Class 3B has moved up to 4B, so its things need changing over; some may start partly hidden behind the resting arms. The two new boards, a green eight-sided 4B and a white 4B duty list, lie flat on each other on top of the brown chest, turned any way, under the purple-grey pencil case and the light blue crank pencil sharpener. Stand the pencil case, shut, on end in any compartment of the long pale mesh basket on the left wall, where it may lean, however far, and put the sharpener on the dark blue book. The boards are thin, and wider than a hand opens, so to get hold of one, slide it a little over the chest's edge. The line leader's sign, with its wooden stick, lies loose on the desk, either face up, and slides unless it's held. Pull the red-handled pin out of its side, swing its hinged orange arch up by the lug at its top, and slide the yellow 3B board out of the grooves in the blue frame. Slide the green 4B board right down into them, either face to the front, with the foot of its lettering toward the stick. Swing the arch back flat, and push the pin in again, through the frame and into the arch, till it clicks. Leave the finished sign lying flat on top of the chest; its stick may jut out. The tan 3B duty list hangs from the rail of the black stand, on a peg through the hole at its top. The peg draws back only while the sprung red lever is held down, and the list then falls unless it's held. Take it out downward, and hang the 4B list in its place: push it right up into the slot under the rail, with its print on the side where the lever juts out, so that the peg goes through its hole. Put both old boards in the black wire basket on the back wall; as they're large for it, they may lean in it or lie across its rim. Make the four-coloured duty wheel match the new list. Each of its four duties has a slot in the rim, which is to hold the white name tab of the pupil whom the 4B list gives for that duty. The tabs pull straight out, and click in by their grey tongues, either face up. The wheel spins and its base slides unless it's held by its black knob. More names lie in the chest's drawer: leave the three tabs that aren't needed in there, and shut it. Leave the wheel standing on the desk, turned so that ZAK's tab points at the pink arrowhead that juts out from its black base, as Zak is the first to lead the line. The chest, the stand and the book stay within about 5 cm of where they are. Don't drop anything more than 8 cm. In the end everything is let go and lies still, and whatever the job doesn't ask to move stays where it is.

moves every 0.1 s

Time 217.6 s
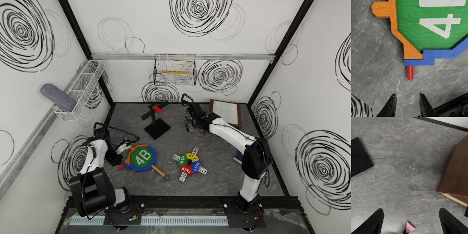C550 R531683390493581558597493522076 L419702335505600507578500437034

R517494526502502499500
R516494527502502499500
R520493533502503499500
R516495527
R518495527502501499500
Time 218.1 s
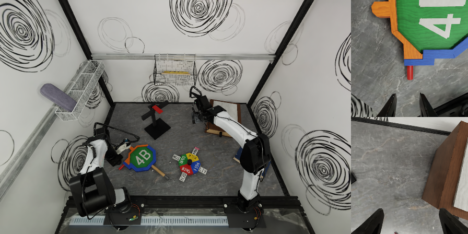C550 R541680400499580560599492511076 L419702335505600507578500437034

R518495527501501499500
R521494533502502499500
R516496527
R517498526502501499500
R517498527502501500500
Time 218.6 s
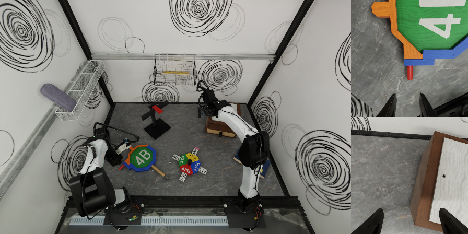C550 R551678409505580560600492502076 L419702335505600507578500437034

R521496534503502500500
R518497528
R519498528503500500500
R518498528503500500500
R521497534504501501500
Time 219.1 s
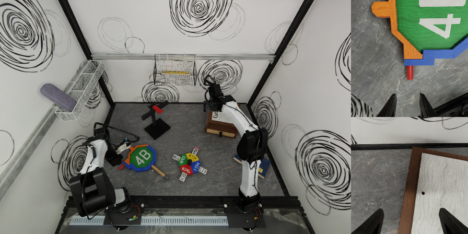C550 R563676419511578562599492492076 L419702335505600507578500437034

R516499528503500501500
R518501527503499501500
R518501528504499501500
R521500534505499502500
R515500529504498502500
